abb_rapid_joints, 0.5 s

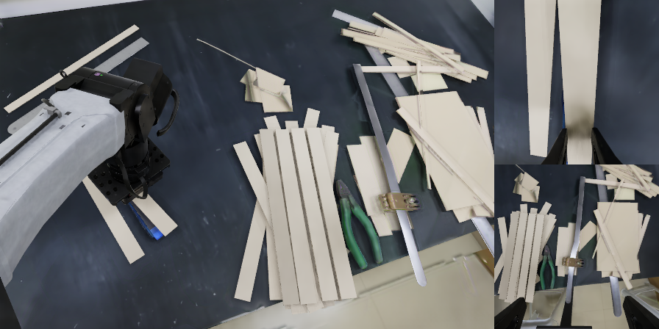R joints -12 76 98 -84 -6 -12, 273 -346 304, 46 1 -89, 2 -100 0, 95. L joints -26 126 100 -67 -5 -59, 379 138 41, 1 9 -100, 54 -84 -7, 25. Camera 138 59 599, 41 -19 -89, -20 -97 11
T_ROB_R: MoveAbsJ [-12.3,76.4,97.5,-84.1,-5.8,-11.9], vmax, fine, tool0;
T_ROB_R: g_MoveTo 94.6;
T_ROB_L: MoveAbsJ [-26.0,125.6,100.3,-66.6,-5.0,-59.0], vmax, fine, tool0;
T_ROB_L: g_MoveTo 25.3;

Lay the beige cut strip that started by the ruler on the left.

T_ROB_L: MoveAbsJ [-12.1,96.4,62.7,-51.7,-2.2,-22.1], vmax, fine, tool0;
T_ROB_L: g_MoveTo 19.8;
